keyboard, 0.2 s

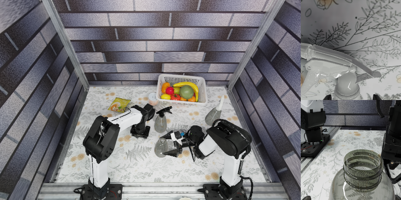R 75 780 324, -99 7 -14, -14 2 99, 84. L -54 837 400, -1 100 -4, 98 0 -22, 46. Camera 884, 0 77 63, 100 0 0

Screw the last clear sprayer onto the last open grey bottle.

R> f1 L> f6
